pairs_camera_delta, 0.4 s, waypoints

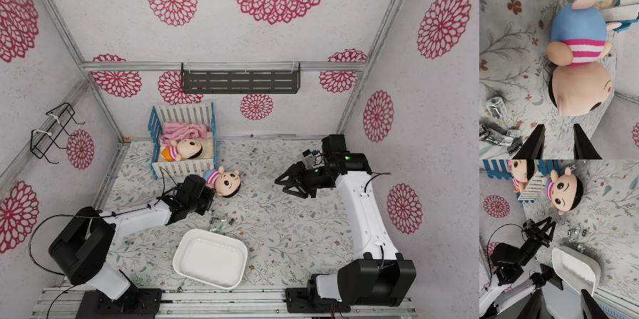R 135 78 723, -71 24 67, 64 62 45, 40. L -110 141 913, 37 -3 93, 34 -93 -17, 29. Camera 889, -2 -64 -77

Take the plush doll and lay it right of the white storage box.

R: position x=+0 y=+0 z=+0 rotation rx=+0.0 ry=+0.1 rz=+0.0 grip=-1 | L: position x=+24 y=+3 z=+39 rotation rx=+2.1 ry=-0.4 rz=-2.2 grip=-6
